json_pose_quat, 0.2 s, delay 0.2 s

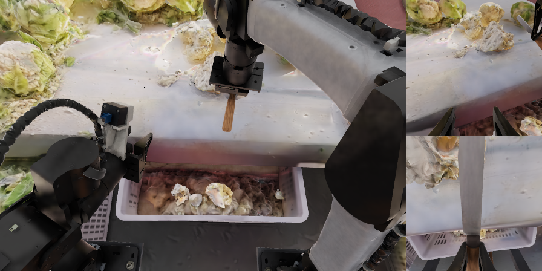R 360 -63 127, 9 -2 -100, -15 -99 0, 15. L 244 136 139, 85 -25 -47, -29 -96 -2, 46. Camera 49 -5 570, 42 1 -91, 4 -100 0
{"right": {"position": [0.360, -0.063, 0.127], "rotation": [0.005, 0.996, -0.075, 0.043], "gripper": 0.015}, "left": {"position": [0.244, 0.136, 0.139], "rotation": [0.068, 0.846, -0.133, 0.512], "gripper": 0.046}}

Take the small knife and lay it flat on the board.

{"right": {"position": [0.360, 0.004, 0.138], "rotation": [0.011, 0.988, -0.131, 0.083], "gripper": 0.000}, "left": {"position": [0.248, 0.052, 0.162], "rotation": [0.075, 0.829, -0.089, 0.547], "gripper": 0.045}}
